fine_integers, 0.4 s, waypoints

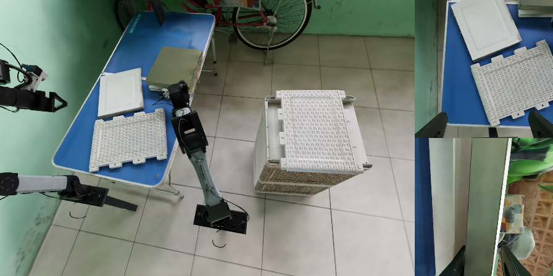R 612 -22 52, 94 19 -29, 28 7 96, 40. L 274 348 306, 48 -2 -88, 0 -100 2, 92. Camera -53 -341 864, 42 15 -90, 17 -98 -9
61205,-2175,5214,12884,15984,11725,4047,27384,34803,30615,30214,36,7747,9220

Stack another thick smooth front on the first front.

61413,-2636,3662,14706,18167,9619,6315,27409,34805,30637,30204,41,7770,9220
